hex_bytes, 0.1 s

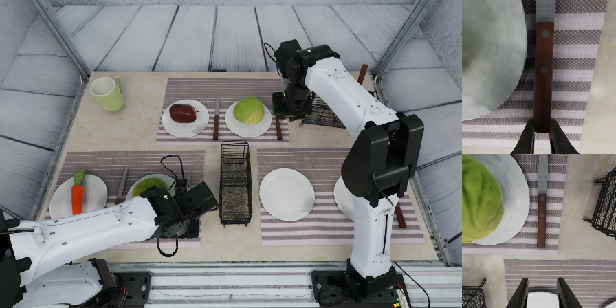R 166 600 445, 1 99 15, 100 -1 1, 29. L -129 688 143, -4 99 12, 100 4 1, 17. Camera 712, 0 88 47, 100 0 0

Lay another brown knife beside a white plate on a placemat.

800800800800800800AE78058018158047F0806DF6
